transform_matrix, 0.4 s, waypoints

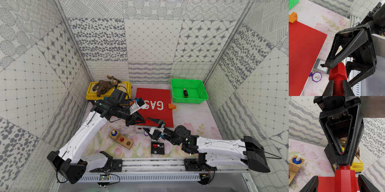R 159 46 280, 48 88 2, 71 -40 57, 59. L 168 77 308, -5 -83 -56, -93 -17 33, 15. Camera -132 80 886, 63 -2 -77, -1 -100 2
right matrix: -0.509 0.714 0.481 0.159 0.264 -0.402 0.877 0.046 0.819 0.574 0.016 0.280; gripper: 0.059
left matrix: 0.370 -0.928 -0.051 0.168 -0.537 -0.169 -0.826 0.077 0.758 0.333 -0.561 0.308; gripper: 0.015

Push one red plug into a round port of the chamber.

right matrix: -0.517 0.702 0.490 0.163 0.255 -0.420 0.871 0.044 0.817 0.575 0.038 0.285; gripper: 0.060
left matrix: 0.375 -0.926 -0.049 0.168 -0.534 -0.172 -0.828 0.076 0.758 0.337 -0.559 0.308; gripper: 0.000
